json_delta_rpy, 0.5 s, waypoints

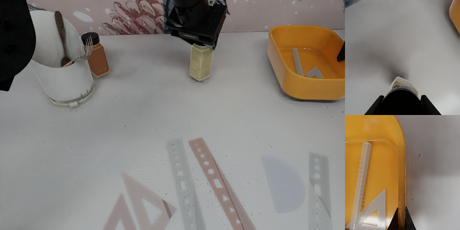R 477 -376 68, 36 13 -93, -6 -99 -16, 6. L 481 -44 110, 45 -28 -85, -51 -86 1, 45. Camera 8 18 360, 70 2 -71, 0 -100 -3

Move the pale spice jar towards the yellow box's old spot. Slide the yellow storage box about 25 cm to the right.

{"right": {"position": {"x": 5.9, "y": 4.1, "z": -25.0}, "rotation": {"roll": 1.4, "pitch": -0.7, "yaw": 0.6}, "grip": 0.00}, "left": {"position": {"x": 6.6, "y": -1.3, "z": 12.6}, "rotation": {"roll": -1.1, "pitch": -2.2, "yaw": 0.5}, "grip": 0.00}}
